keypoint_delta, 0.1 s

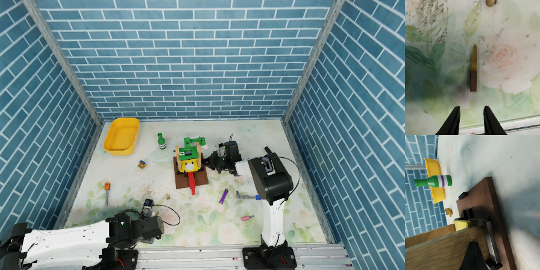R 4 867 543, -82 47 32, 44 88 -14, 0. L -218 855 222, 4 93 37, 99 2 -17, 29. Camera 914, 0 77 64, 100 0 0

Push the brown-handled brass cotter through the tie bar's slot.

R496501499500500502500500502 L500500500504500499495500501
